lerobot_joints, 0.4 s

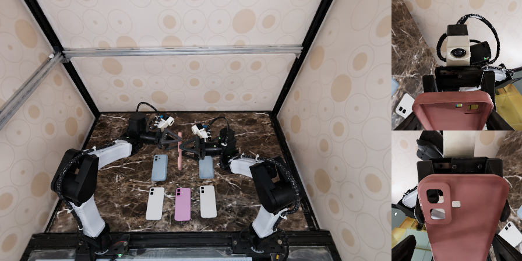R joints 22 98 47 51 -70 73, 301 -11 237, -4 100 0, 29 1 -96, 94. L joints -19 106 66 19 78 -52, 339 10 240, -15 -99 -7, -32 -2 95, 74. Camera -133 -62 885, 64 0 -77, -1 -100 0
{"right_j1.pos": 22.1, "right_j2.pos": 98.4, "right_j3.pos": 46.8, "right_j4.pos": 51.3, "right_j5.pos": -70.0, "right_j6.pos": 73.1, "right_grip.pos": 99, "left_j1.pos": -18.8, "left_j2.pos": 105.7, "left_j3.pos": 66.0, "left_j4.pos": 19.4, "left_j5.pos": 78.2, "left_j6.pos": -52.0, "left_grip.pos": 78}

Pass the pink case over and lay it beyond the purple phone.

{"right_j1.pos": 23.5, "right_j2.pos": 98.4, "right_j3.pos": 46.8, "right_j4.pos": 50.2, "right_j5.pos": -66.0, "right_j6.pos": 72.2, "right_grip.pos": 100, "left_j1.pos": -18.8, "left_j2.pos": 105.7, "left_j3.pos": 66.0, "left_j4.pos": 19.4, "left_j5.pos": 78.3, "left_j6.pos": -52.0, "left_grip.pos": 65}
